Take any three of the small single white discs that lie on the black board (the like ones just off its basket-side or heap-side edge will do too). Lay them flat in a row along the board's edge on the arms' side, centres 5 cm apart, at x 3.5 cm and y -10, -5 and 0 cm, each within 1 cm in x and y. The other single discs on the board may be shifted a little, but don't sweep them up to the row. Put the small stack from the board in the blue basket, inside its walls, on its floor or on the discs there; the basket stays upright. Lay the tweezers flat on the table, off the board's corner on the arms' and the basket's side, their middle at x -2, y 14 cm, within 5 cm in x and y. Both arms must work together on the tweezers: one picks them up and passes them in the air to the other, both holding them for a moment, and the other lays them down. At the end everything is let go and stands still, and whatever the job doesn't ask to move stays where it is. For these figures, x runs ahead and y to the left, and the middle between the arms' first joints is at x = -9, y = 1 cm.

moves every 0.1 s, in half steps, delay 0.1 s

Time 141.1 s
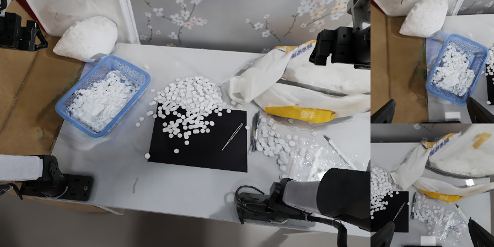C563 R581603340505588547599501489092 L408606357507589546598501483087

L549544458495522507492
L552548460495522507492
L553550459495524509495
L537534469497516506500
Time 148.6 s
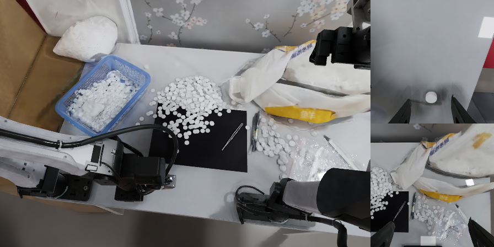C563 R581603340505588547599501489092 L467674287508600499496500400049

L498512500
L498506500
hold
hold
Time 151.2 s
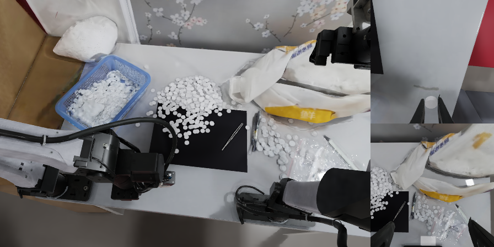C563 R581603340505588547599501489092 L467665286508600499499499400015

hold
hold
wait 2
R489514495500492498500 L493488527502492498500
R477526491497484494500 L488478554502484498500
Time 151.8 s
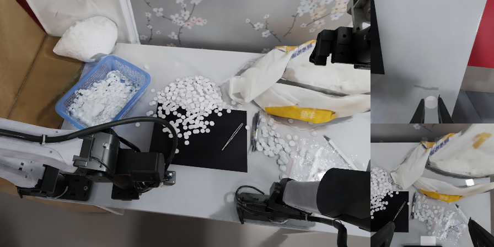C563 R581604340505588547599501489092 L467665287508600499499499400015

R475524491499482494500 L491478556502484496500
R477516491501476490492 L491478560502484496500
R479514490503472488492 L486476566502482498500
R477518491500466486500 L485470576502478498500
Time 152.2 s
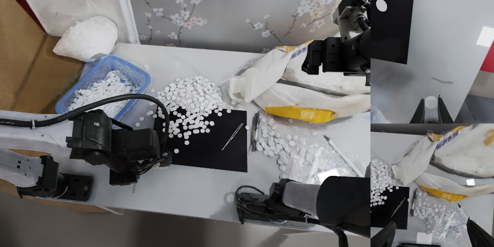C563 R578609339502590544600499498087 L465661296509600501511500401015

R483510494501474488500 L492480551502488498500
R483510494501472488500 L492484551502488498500
R481514492501470488500 L485484562502484498500
R476518489500466486500 L483478579503480496500
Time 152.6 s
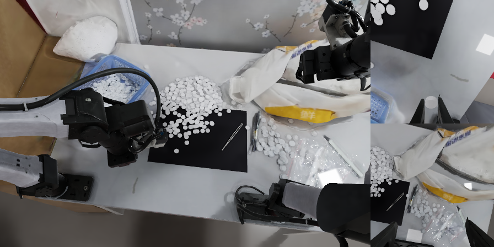C563 R575612338500591542599495511085 L463657307510599503523500403015

R483510494503474490500 L490484554502488498500
R483510494503472488500 L488486554502488498500
R481514494503470488500 L485490562502484498500
R477520491500466486500 L481490579502480498500
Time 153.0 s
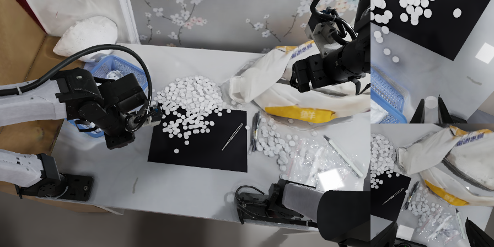C563 R572615337498591541596491525085 L460653318512599506535501406015

R485512492501474490500 L488496552498488500500
R485512492501474488492 L488502552496488502500
R483514492501470488492 L487506562496484502500
R479520490500466486500 L481506579498480500500
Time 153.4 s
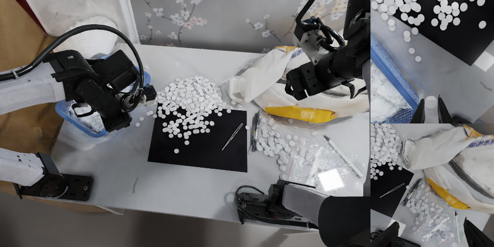C563 R569618336496592539592488538079 L457651329513599509545502411015

R485512494503474490500 L488508552498488500500
R485512494501472488500 L490510554498488500500
R483514494501470488500 L492510565498484498500
R479520492500466486500 L486512584498478498500
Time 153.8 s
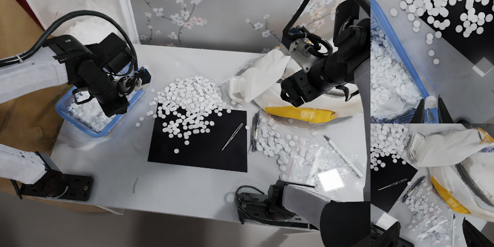C563 R566621334495593537585485551077 L454650339512599510555502416015

R485514494503474490500 L491514558498486498500
R485512494503474490491 L493514557498486498500
R483516492503470488491 L492514565498482498500
R479522490500466486500 L486516584498476496500
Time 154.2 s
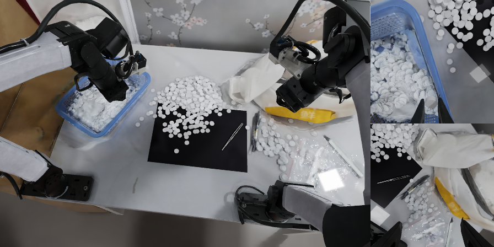C563 R563625333494594535576482562071 L452650350512599512564502423015

R487514494501474490500 L491518558498484498500
R487512494501474490500 L491518558498482498500
R483516494501470488500 L490518566498480496500
R479522490500466486500 L484520585498474496500
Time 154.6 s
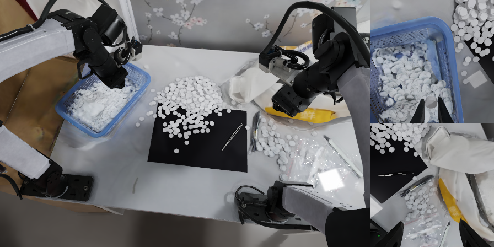C563 R560628332493595532566480573069 L450651361512598515571502430015

R476528489500460484500 L482522585498470496500
R474530487498454484500 L484522587498470496500
R481520492500464486500 L489520560498478496500
R481522492500462486492 L496520531496486497500
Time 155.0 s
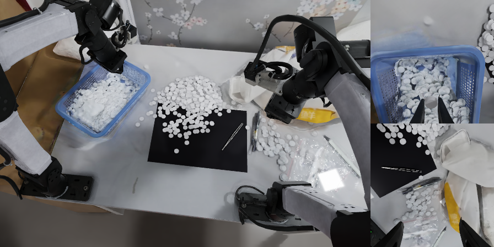C563 R556633330493596528549479585069 L447651375511598517580502440015

R477528491500458484492 L501518508496492498500
R472536485498452482500 L503516506496494498500
R470536485498448482500 L500518504496496498500
R472536487498448480492 L503518506
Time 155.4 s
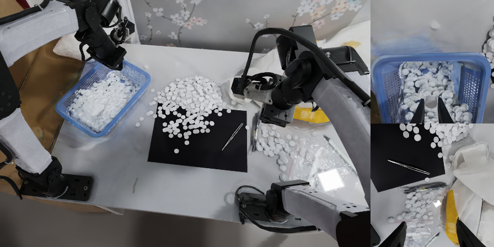C563 R551638329493597524528478594061 L446652377511598518582501443015

R472538487496446480492 L500516504
R472540487496446480500 L500512502
R472542487494448481500 L498504502
R472542487496448480500
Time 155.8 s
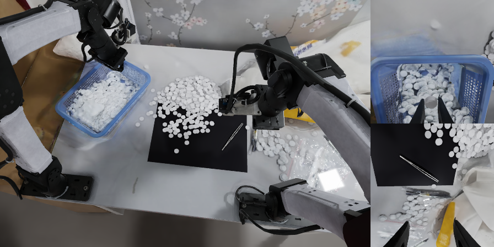C563 R546644326495598520499480598054 L447653377511598516583500444015

R472542487496448480500
R474542487495446478491
R474544487493446479491
R476544489493446479500
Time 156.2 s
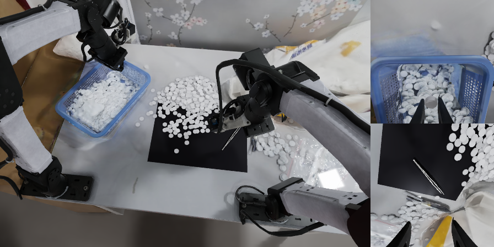C563 R540650324499599516471484595047 L447653378511598516583500444015

R476544489494448481500
R478544489496446480500
R478546489496446480500
R482548488493446479492
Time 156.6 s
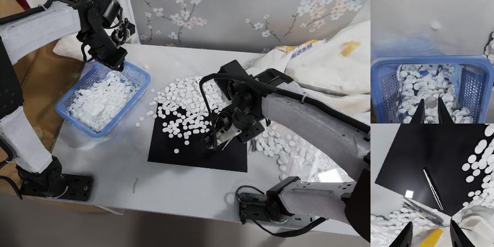C563 R535657322503599513446491584045 L447654378511598516583500444015

R485550490493446479492
R491550491496458482500
R495546493499470488500
R499540494499480490500
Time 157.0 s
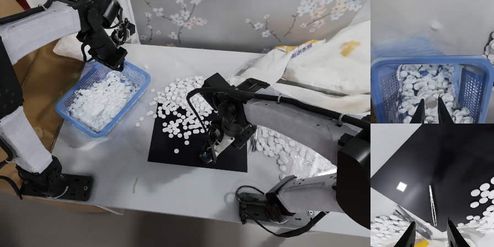C563 R532665321508599511427498569037 L447654378511598516583500444015

R502526496499486492500
R503522496499490494500
R504522498500494496500
R504524498500494496500
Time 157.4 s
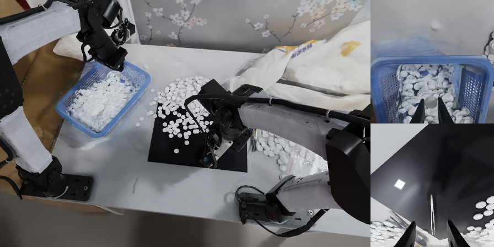C563 R531669321509599511423500564037 L447654378511598516583500444015

R503524496
R503522496
R503522496
R504520498
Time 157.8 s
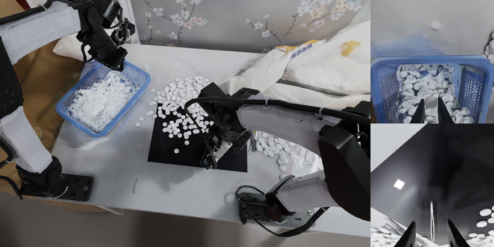C563 R531672321510599511423500564037 L447654378511598516583500444015

R503514496
R503508496
R504506498
R502506498
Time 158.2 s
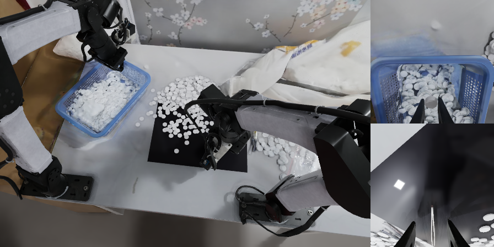C563 R531674320510599511423501564037 L446654378511598516583500444015

R502506498
R502504498
hold
hold
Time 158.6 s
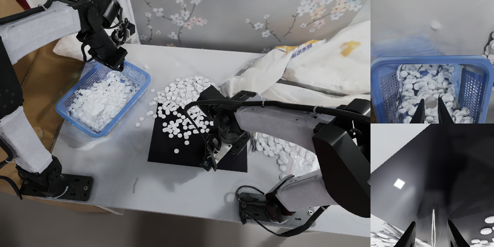C563 R532674320511599511422501563037 L446654378511598516583500444015

hold
hold
R500500500500500500463
R500500500500502500463
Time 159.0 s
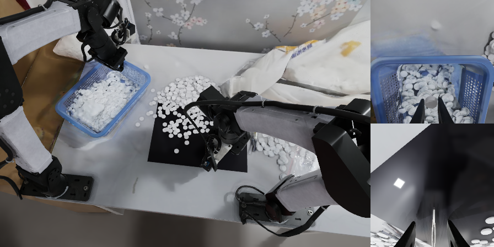C563 R532674320511599511422502562025 L446654378511598516583500444015

R500500500500502500489
hold
hold
hold
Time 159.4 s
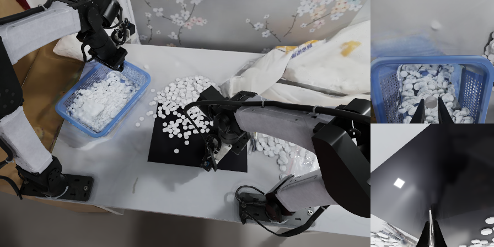C563 R532674320511599511422502562003 L446654378511598516583500444015

R500492500 L499528494
R500482500 L497554492
R498466502 L494570485
R497454504 L494566487
R488452514507500507498 L497546490
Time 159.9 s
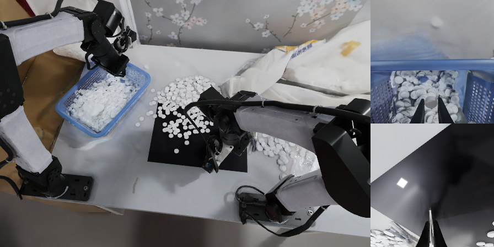C563 R533674318514599508422506562003 L446662377512598517583500444015

R482446520509500509498 L499532494
R486446516507500507498 L500524498
R486446516507500507498 L500524498
R486450516509502509498 L500522496
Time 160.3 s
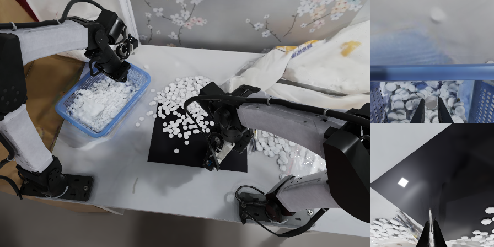C563 R533669318514599508422506562003 L446668377512598517583500444015

R486460516507502509498 L500520498
R488470514507500507498 L500518500
R490476513507500507498 L500518500
R489476511507500505498 L500514498
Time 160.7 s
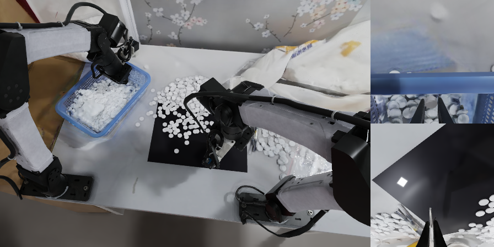C563 R533666319513599509422505562003 L446671377512598517583500444015

R489476511505502505498 L500514498
R489476511505502507498 L500516498
R491482509505500505498 L500514498
R497488504 L500508496
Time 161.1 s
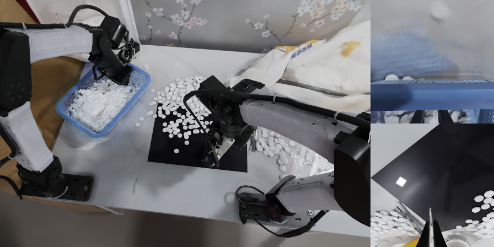C563 R532664320512599511422502562003 L447673378512598517583500444015

R498494502 L500504496
R500498502
hold
hold
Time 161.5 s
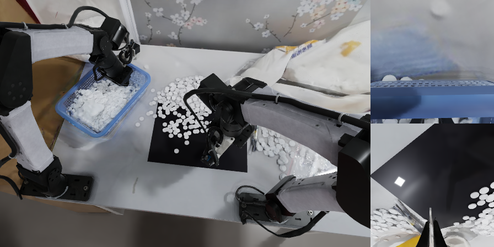C563 R531663321511599512422501562003 L446674377511598516583500444015

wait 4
L502498500500500500514
L500498500500500500512
L502498500500500500506
L500498502
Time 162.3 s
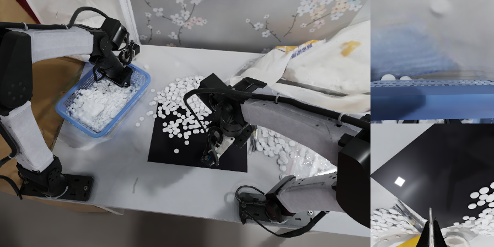C563 R531663321511599512422501562003 L446674377511598516583499444026

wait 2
R477494491500494500498 L505478509
R453488481502488500498 L508460517
R431482476502484502498 L511430523
R424484473500484500498 L511410527506500497500
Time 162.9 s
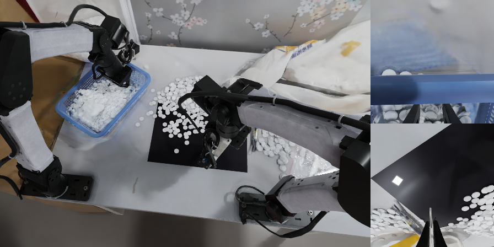C563 R527661319510599513418501557003 L446671377510599513583499444026

R428488474500486498498 L509406521508500497500
R430492474500488498498 L510396515508498497500
R430494472500488498498 L507388507508494497500
R430494472500488498498 L507378505508492497500
